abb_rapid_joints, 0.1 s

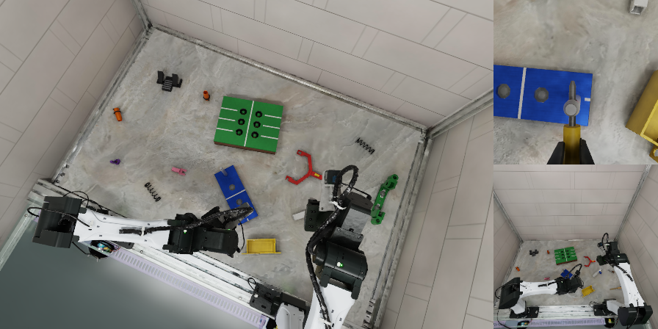R joints 3 69 76 -63 -10 -14, 295 -260 268, 54 19 -82, -33 94 -1, 46. L joints -73 98 66 -29 -23 -32, 177 -65 108, 49 -31 -81, -58 -82 -4, 11. Camera 128 -128 1012, 24 10 -97, 40 -92 0
T_ROB_R: MoveAbsJ [3.0,68.6,75.6,-62.6,-10.0,-13.6], vmax, fine, tool0;
T_ROB_R: g_MoveTo 45.7;
T_ROB_L: MoveAbsJ [-72.7,98.4,65.7,-29.4,-22.8,-32.4], vmax, fine, tool0;
T_ROB_L: g_MoveTo 11.3;

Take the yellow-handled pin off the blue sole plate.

T_ROB_R: g_MoveTo 45.0;
T_ROB_L: MoveAbsJ [-72.6,98.3,65.4,-29.9,-21.6,-32.0], vmax, fine, tool0;
T_ROB_L: g_MoveTo 0.0;
